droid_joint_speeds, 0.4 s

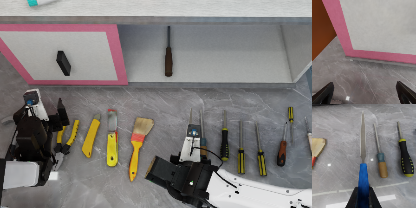R joints 66 85 50 -42 37 69, 202 -93 86, 61 -9 -79, -13 -99 2, 17. L joints -1 90 15 58 -13 -2, 361 339 84, 92 22 -34, 20 -98 -8, 96. Camera -1 -9 879, 42 1 -91, 0 -100 -1

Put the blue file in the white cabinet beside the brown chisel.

[0.01, 0.00, 0.00, 0.00, 0.01, -0.01, 1.00, 0.00, 0.00, 0.00, 0.00, 0.00, 0.00, 0.00]
